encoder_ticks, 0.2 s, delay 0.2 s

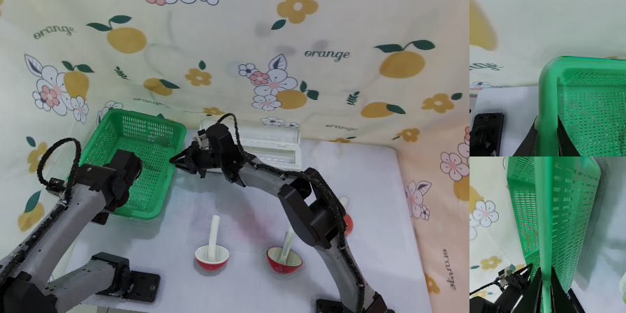R joints 48 138 100 14 -41 81, 339 232 110, -3 95 -32, -12 -32 -94, 12. L joints -6 63 45 -74 -43 -95, 158 407 149, 6 68 -73, 100 -4 5, 19. Camera -69 -8 864, 51 7 -86, 14 -99 0
2592,3624,3180,2207,1585,2967,12,1977,2761,2565,1209,1561,967,19

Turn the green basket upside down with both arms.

2587,3611,3177,2273,1570,2976,0,1968,2746,2579,1232,1552,919,0
